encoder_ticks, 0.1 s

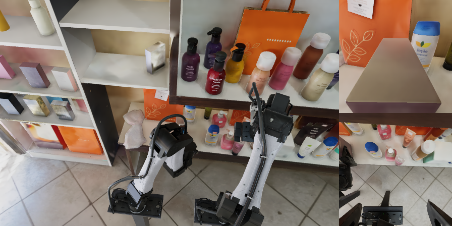R joints -22 63 92 -92 -9 -20, 191 -225 312, 49 -2 -87, 1 -100 3, 92. L joints -43 121 26 82 -55 -9, 359 30 61, 97 21 -12, 21 -98 -1, 30. Camera -287 19 955, 65 7 -76, 11 -99 1
1800,2760,3096,1005,1945,1820,92,1553,3420,2347,2979,1428,1941,30

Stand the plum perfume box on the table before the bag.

1800,2760,3096,1005,1945,1820,92,1552,3425,2348,2985,1426,1946,62
